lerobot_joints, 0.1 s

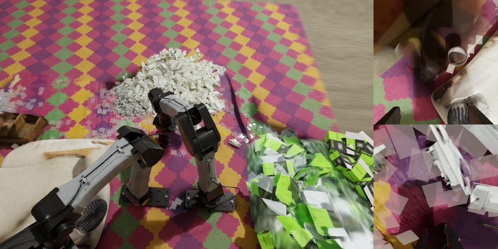R joints 35 111 76 -51 0 50, 299 79 29, 5 4 -100, -26 -97 -5, 21. L joints 141 70 68 -61 1 0, -220 316 198, -34 29 -89, 64 77 1, 75. Camera -179 -30 907, 51 1 -86, 7 -100 2
{"right_j1.pos": 35.3, "right_j2.pos": 111.5, "right_j3.pos": 76.4, "right_j4.pos": -51.4, "right_j5.pos": 0.1, "right_j6.pos": 50.2, "right_grip.pos": 23, "left_j1.pos": 140.8, "left_j2.pos": 69.9, "left_j3.pos": 67.6, "left_j4.pos": -61.0, "left_j5.pos": 0.9, "left_j6.pos": 0.4, "left_grip.pos": 81}

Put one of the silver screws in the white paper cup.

{"right_j1.pos": 35.3, "right_j2.pos": 111.5, "right_j3.pos": 76.4, "right_j4.pos": -51.4, "right_j5.pos": 0.1, "right_j6.pos": 50.2, "right_grip.pos": 22, "left_j1.pos": 143.8, "left_j2.pos": 68.6, "left_j3.pos": 66.7, "left_j4.pos": -59.6, "left_j5.pos": 0.6, "left_j6.pos": 0.1, "left_grip.pos": 80}
